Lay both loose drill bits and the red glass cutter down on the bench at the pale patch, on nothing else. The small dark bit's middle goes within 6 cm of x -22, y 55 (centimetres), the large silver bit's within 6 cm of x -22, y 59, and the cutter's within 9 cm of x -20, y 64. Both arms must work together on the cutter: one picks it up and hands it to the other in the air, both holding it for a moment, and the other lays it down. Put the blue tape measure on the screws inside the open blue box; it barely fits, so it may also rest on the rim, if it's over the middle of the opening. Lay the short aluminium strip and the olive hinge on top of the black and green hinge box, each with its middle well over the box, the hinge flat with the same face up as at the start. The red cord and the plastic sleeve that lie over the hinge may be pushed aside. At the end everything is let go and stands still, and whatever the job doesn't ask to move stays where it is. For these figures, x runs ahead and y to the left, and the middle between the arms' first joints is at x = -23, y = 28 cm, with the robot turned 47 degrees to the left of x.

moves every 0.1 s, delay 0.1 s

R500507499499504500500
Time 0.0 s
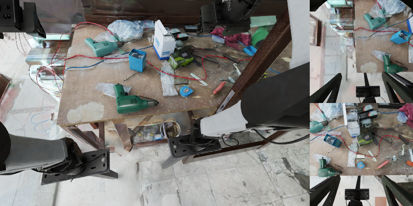C558 R547558356492589545599500517092 L416557332490587547598501520092

R500514498499508500500
R500524497499514501500
R499527496500518501500
R500530494499522501500
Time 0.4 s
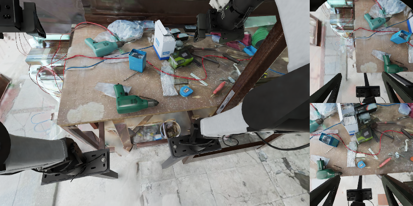C558 R547565356495591542600502509092 L416557332490587547598501520092

R502532495498525501500
R503534496499527501495
R503534496499527500495
R503534495499527500494
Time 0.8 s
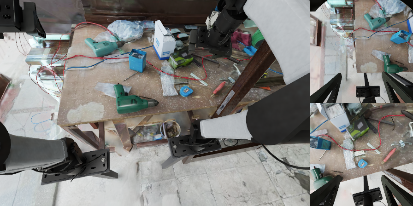C558 R547578354503593537599502487089 L416557332490587547598501520092

R503533496500528500500
R504533496500528500495
R504533497500528500500
R503534498500528500495
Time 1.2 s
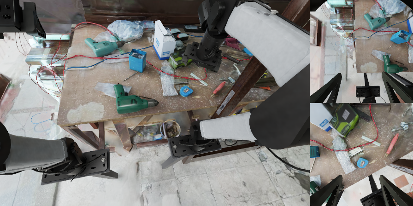C558 R547592351512594531592501462083 L416557332490587547598501520092

R503536498499528500500
R502538497499527500500
R502537498499527500500
R502524499500519499500
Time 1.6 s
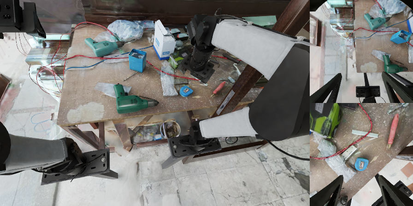C558 R547605350519595523579499439079 L416557332490587547598501520092

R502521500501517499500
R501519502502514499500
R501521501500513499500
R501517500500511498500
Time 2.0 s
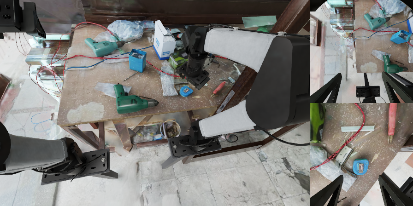C558 R547613349522596518568499426079 L416557332490587547598501520092

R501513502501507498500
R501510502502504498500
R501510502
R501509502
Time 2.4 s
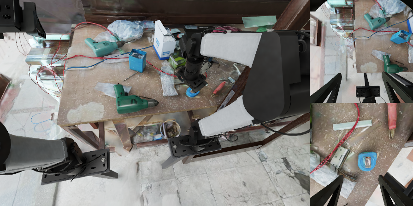C558 R547617348523596516562498421079 L416557332490587547598501520092

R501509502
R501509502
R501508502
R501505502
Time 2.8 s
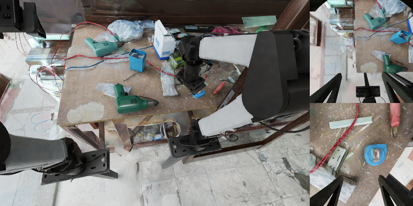C558 R547620348523596516561498421079 L416557332490587547598501520092

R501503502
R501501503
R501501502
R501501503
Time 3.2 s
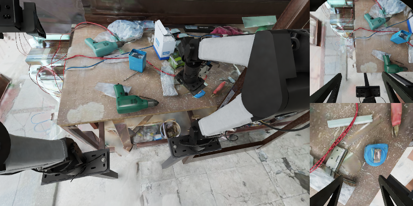C558 R547621348523596515561498421079 L416557332490587547598501520092

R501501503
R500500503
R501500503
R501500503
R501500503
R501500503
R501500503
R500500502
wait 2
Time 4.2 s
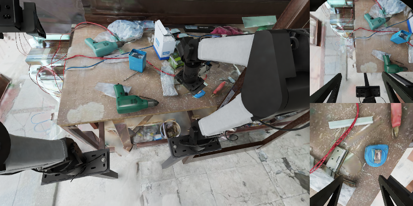C558 R547621348524596516562498421079 L416557332490587547598501520092

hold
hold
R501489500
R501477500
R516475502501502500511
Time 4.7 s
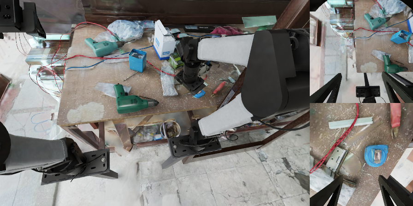C558 R548621347525596514562495421079 L416557332490587547598501520092

R529474510505504501511
R535478509505504501505
R527494506504502501500
R518505506503500501500
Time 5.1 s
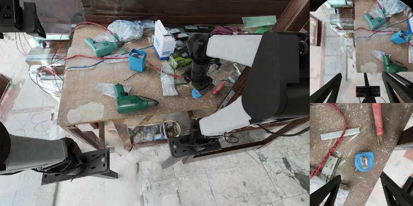C558 R556617347527596512556495417089 L416557332490587547598501520092

R512513504
R510517498499500502500
R507516497
R504514498
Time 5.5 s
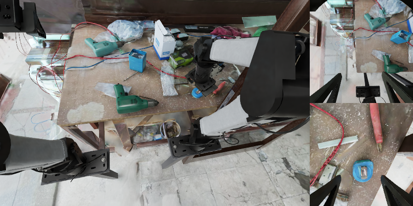C558 R561621349528595515555498416089 L416557332490587547598501520092

R502512499
R501511499
R501510499
R500509499
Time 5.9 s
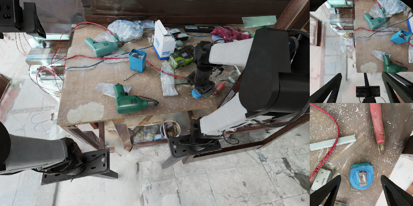C558 R562625349528595515555497416089 L416557332490587547598501520092

R500509500
R500508499
R500505499
R500502499
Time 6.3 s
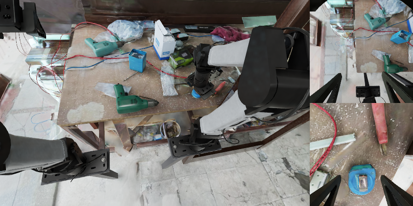C558 R562628349528595515555497416089 L416557332490587547598501520092

hold
hold
R499501500500499502460
R499501500500500502460
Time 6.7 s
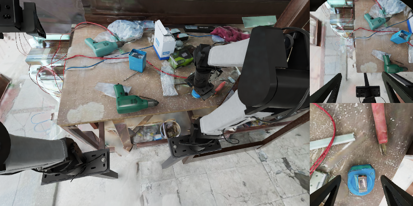C558 R562628349528595514555497416089 L416557332490587547598501520092

R499501500500500502460
R499501500500500502460
R499501499500500502460
R499501499500500502460
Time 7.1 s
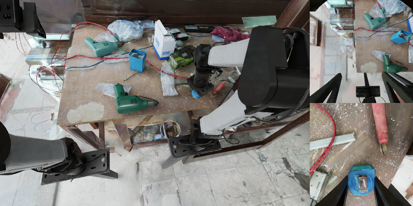C558 R562628349527595515555497417052 L416557332490587547598501520092

R499501499500500502460
R499489499
R499476499
R496462504501495502490
R493451515505491501490
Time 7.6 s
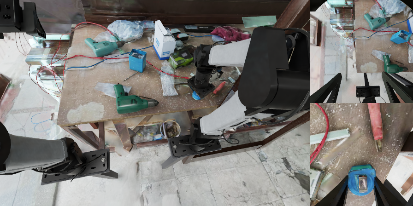C558 R562626345526596509555492417052 L416557332490587547598501520092

R486453525508484501490
R480462525507479501490
R474471523505474501490
R472473521504473501490
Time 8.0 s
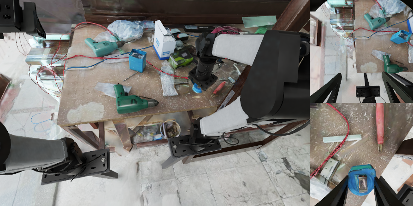C558 R559617349524596515566495425052 L416557332490587547598501520092

R471473521504472502490
R470473522504472502490
R469474521504471502490
R468475521503471501490
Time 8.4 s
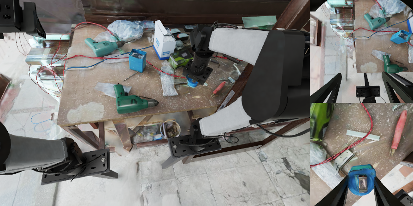C558 R552613353519596520582496443052 L416557332490587547598501520092

R468478520502471501490
R468479520502471501490
R468479519502471501490
R467478519502471502490
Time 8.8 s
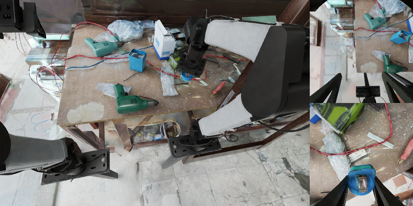C558 R542608359511596525595497470052 L416557332490587547598501520092

R467478519502471502490
R466479518502471502490
R466480518502470502490
R465480518502470502490
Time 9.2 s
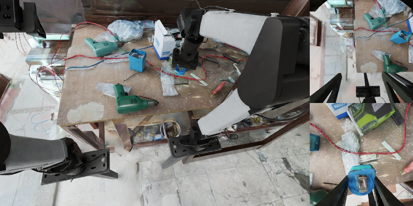C558 R533605363503596527600498497052 L416557332490587547598501520092

R465479517502470502490
R464479517502470502490
R464479517502470503490
R463480517502470503490
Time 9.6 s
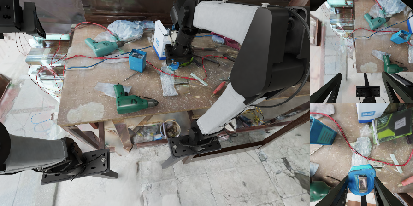C558 R525602368496597525597497525052 L416557332490587547598501520092

R463480516502470503490
R463481516503470503490
R463481516503470504490
R463481515502470504490
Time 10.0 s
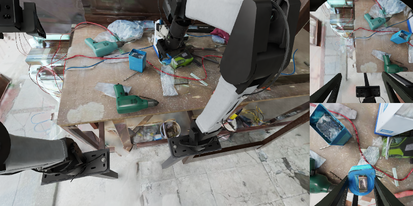C558 R516599373489597522587498550051 L416557332490587547598501520092

R462482515502469504490
R461482515502469504490
R461483514502469504490
R461483514503469505490
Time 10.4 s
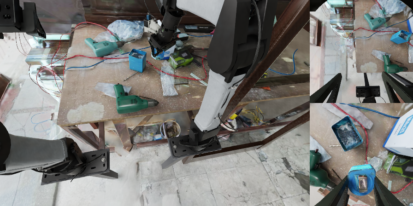C558 R507597378483597517570500572051 L416557332490587547598501520092

R461484514503469505490
R461485513502469505490
R461488513502474505490
R463491511503479505490
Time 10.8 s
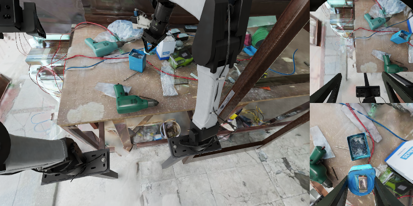C558 R498595383479597510547501588051 L416557332490587547598501520092

R467492508502483505490
R474491505501487504490
R479493504502491505490
R482496503502494505490
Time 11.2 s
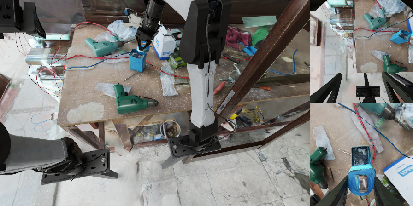C558 R491596386477597507534501594051 L416557332490587547598501520092

R483497502501496505490
R482499502501497504490
R482499503501497504490
R482497504502497505490
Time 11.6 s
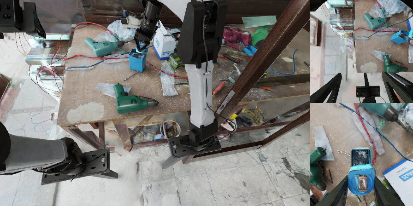C558 R489598386477597506532502595051 L416557332490587547598501520092

R483495504502498505490
R486493503502498505490
R487492502501499504490
R487491501501499504490
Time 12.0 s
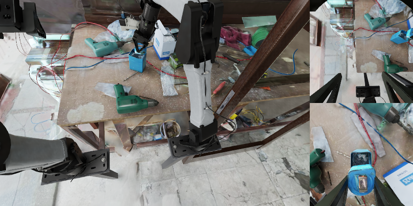C558 R487600387477597506531501595051 L416557332490587547598501520092

R488491501501499504490
R489491499501499504490
R490491500501499504490
R490491499501499504490
R490491499501499504490
R490491499501499504490
R490491499501499504490
R490492499501499504490
R491492500501499504490
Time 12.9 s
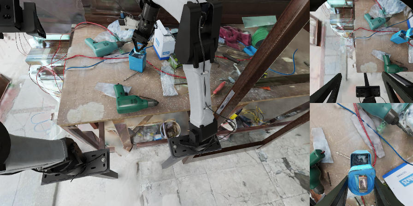C558 R486600387476597506530501595051 L416557332490587547598501520092

R493492501501499504490
R494492502501499503490
R495493502
R496494501
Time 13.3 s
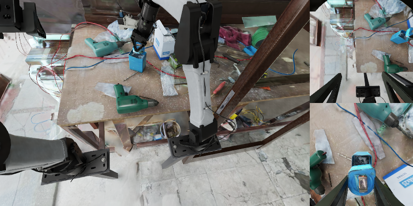C558 R485599387474596507530501595051 L416557332490587547598501520092

R497497499
R497497499
R497497499
R497497500
R497497500
R497498500
R498499499
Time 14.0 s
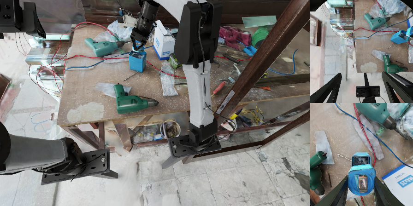C558 R485598388473596508530501595051 L416557332490587547598501520092

R498499499
R498499499
R498505499
R498511499
R499517499
R501518495
R501511495
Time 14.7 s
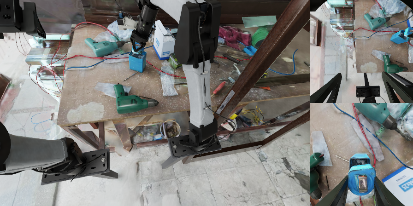C558 R484602389473596508530500596051 L416557332490587547598501520092

R500508495
R500506496
R500506496
R501507494
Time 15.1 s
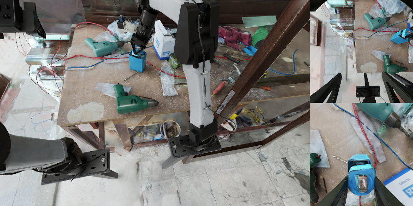C558 R484605389473596508530500596051 L416557332490587547598501520092

R501510493
R502509493
R502509492497500499490
R503509492497500499490
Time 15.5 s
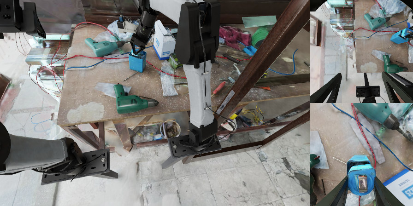C558 R483605390471595510530499596051 L416557332490587547598501520092

R503509492497500499490
R503509492497500498490
R503509492496500498490
R503509492496500498490
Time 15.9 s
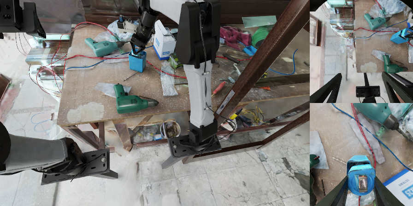C558 R483605390471595510530499596051 L416557332490587547598501520092

R503508492497500498490
R503509492497500498490
R503509492496500498490
R503509492496500498490
R503509492497500498490
R503509492497500498490
R503509492496500498490
R503509492496500498522 L505504501499504501500
R503509492496500498522 L511507501499508501500
R503497492496500498518 L519514501498515502500
R503485492497500498500 L527516502498521504500
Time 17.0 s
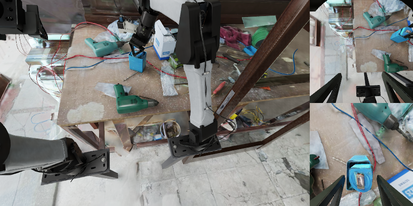C558 R484605389472596509530500596072 L417559332491588546599501517092

R507472497499501499500 L531516502499525504500
R512464501501503500500 L532516502499526504500
R512475501 L524511501500520502500
R524490501500505499500 L522510501500518502500
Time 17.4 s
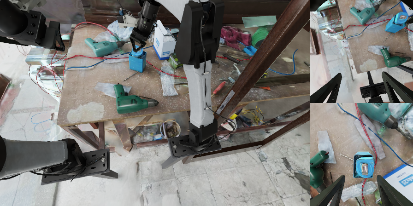C558 R485596386473596507530502596072 L426565333498590544600505494092

R538501500499507498500 L521509502500517502500
R549504497498509498500 L525511501500519502500
R551500496500509498488 L525512501500519501492
R549496494502508498488 L525512501500520501492
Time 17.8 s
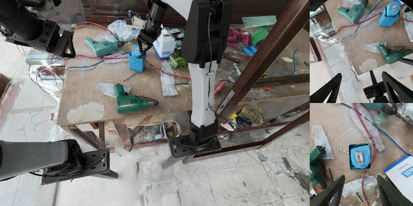C558 R495599386475597505537505593069 L432569334503591542597507478091

R547497493502506498494 L525511501500520501495
R548501492502506497492 L525511501500520501491
R549504493501507497492 L525513501499520501492
R549505492501507496500 L525513501499520501500
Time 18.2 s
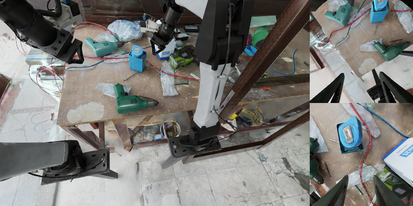C558 R509601385476597507545505589055 L439573335508592539591509460079

R549506493501506496491 L525515501499520501492
R549506492501506496491 L525516502498520501492
R548507492501506496500 L525517502497519501500
R548508492501506496500 L525518502497519501492
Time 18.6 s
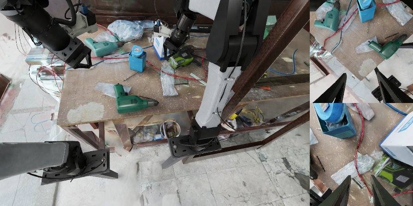C558 R523605383479597507553505585045 L445577335513593536582511443070

R548508491501506496500 L525518502497519501492
R548508491501506496500 L525518501497519501500
R547509490500506496500 L525518501497520501492
R546511490500506495500 L524518501497520501492
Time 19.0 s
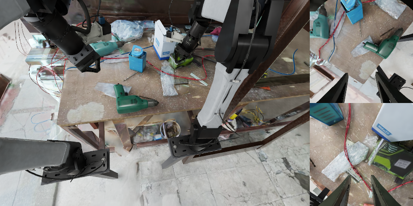C558 R537609382481598508560505580045 L452582336516594530570511429061

R545512490500506495500 L524518501497520501500
R545514490500506495500 L525518501497520500491
R545515490500506496500 L526519500497520500492
R542516489500505496500 L525518499497519500500
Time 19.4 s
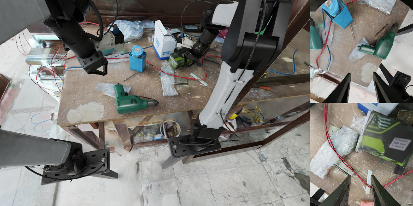C558 R551615381484598509567504574045 L459587337518595525555511417050

R534519489499503496500 L527521499496522501492
R528523489498501497500 L530523500496524501492
R518518490498500497500 L533526500496527502488
R511514490497499498500 L533525500496528502492
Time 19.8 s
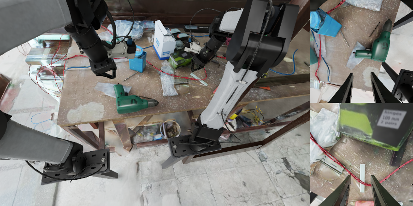C558 R560619381486598512571501571045 L467593338520596517536509407039

R506511490497499498500 L533525500496528502494
R505510492497499499500 L533524502496528501500
R505509491496500499500 L533521504497528501500
R505508492497500499500 L534518506499528500500
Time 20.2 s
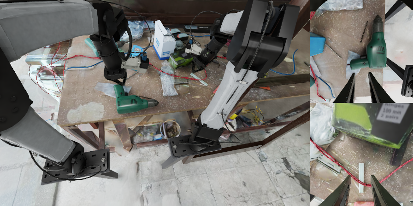C558 R561620380487598512570501571045 L475603337518598504509503400031

R505508492497500499500 L535516508500528499500
R505508492497500499500 L534517507499528499500
R505508492497500499500 L533518507499524499500
R505508492497500499500 L530517506500519498500
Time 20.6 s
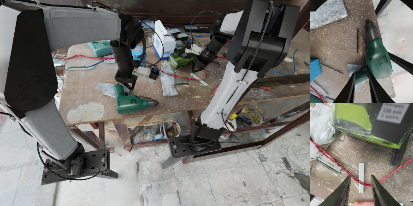C558 R561620380487598512570501571045 L484611338515599495482498402031

R505508492497500499500 L527514506501514498500
R505507493497500499500 L522510506501510498500
R504505495 L518508506501507498500
R502504497 L515508505501504497500
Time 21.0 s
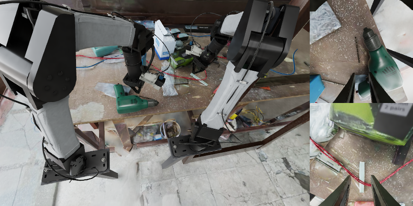C558 R562621379487599511570501571045 L491617338513599492469497405031

R501503497 L513507505501503497500
R501502498 L512507503500502498500
R501502498 L511508501
R501502498 L512509501
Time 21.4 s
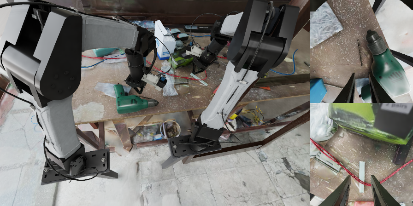C558 R562622379487599510570502571045 L493619340514599493467498406031

R501502498 L511509501
R501502498 L510507500
R501502498 L507505499
R501502498 L506504499
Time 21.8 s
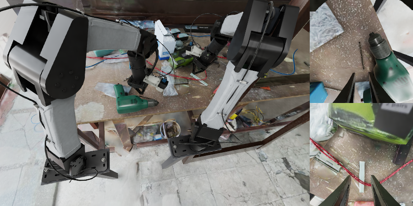C558 R562622379487599510570502571045 L494621340514599494466499406031

R501502498 L506504499
L506504499
L506503499
L506503499
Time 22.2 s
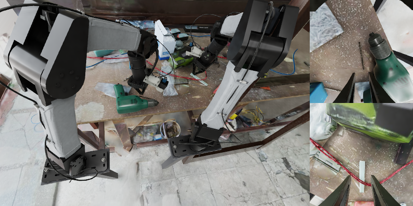C558 R562622378488599510570502571045 L494621340514599494466499406031

L505502499
L505501500
L505501499
L505501499
L505501499
L505501499
L504501499
L504501500
